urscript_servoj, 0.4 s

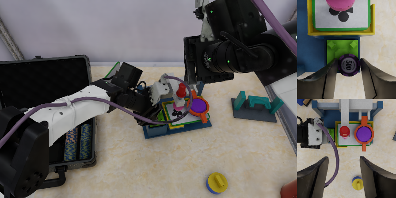R joints 31 97 119 -67 14 14, 368 -129 346, 70 16 -70, 20 -98 -2, 51. L joints -32 120 94 -26 34 33, 398 -31 104, 13 -74 -66, -98 -21 4, 38. Camera 8 5 719, 61 -2 -79, -1 -100 2
servoj([0.5438, 1.6843, 2.0795, -1.1721, 0.2468, 0.2380]) # right
rq_move(106) # right
servoj([-0.5551, 2.0927, 1.6362, -0.4498, 0.5865, 0.5772]) # left
rq_move(143) # left

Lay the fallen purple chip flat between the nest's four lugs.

rq_move(108) # right
servoj([-0.5598, 2.0814, 1.6428, -0.3650, 0.5961, 0.5628]) # left
rq_move(255) # left
